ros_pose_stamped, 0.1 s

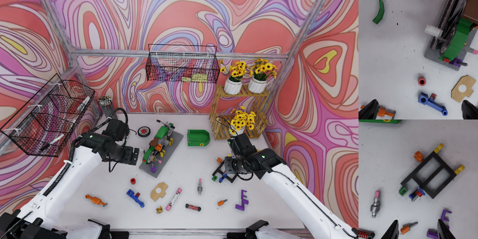R 249 -230 184, 43 -1 -90, 4 -100 3, 43. L 275 238 196, 36 -3 -93, -10 -100 0, 93. Camera -90 15 818, 70 -1 -72, 0 -100 2
right_pose: {position: {x: 0.2487, y: -0.2295, z: 0.1840}, orientation: {x: 0.975, y: 0.020, z: 0.222, w: 0.009}}
right_gripper: {position: 0.0431}
left_pose: {position: {x: 0.2749, y: 0.2382, z: 0.1965}, orientation: {x: 0.981, y: -0.048, z: 0.185, w: 0.007}}
left_gripper: {position: 0.0934}

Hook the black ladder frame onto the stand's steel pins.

right_pose: {position: {x: 0.2528, y: -0.2295, z: 0.1630}, orientation: {x: 0.948, y: -0.089, z: 0.298, w: 0.059}}
right_gripper: {position: 0.0417}
left_pose: {position: {x: 0.2750, y: 0.2385, z: 0.1977}, orientation: {x: 0.981, y: -0.048, z: 0.188, w: 0.007}}
